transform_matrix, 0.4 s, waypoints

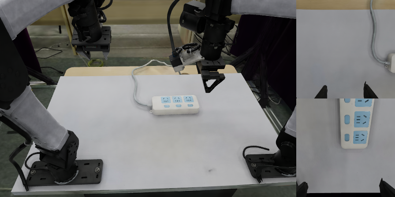R 222 -105 153, 1 -1 -100, 100 1 1, 91. L 271 226 213, 33 0 -94, -1 -100 0, 45. Camera -286 95 562, 72 -3 -69, -4 -100 1
right matrix: -0.005 1.000 0.014 0.222 1.000 0.005 -0.007 -0.105 -0.007 0.014 -1.000 0.153; gripper: 0.091
left matrix: 0.945 -0.009 0.328 0.271 -0.008 -1.000 -0.003 0.226 0.328 0.000 -0.945 0.213; gripper: 0.045

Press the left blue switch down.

done
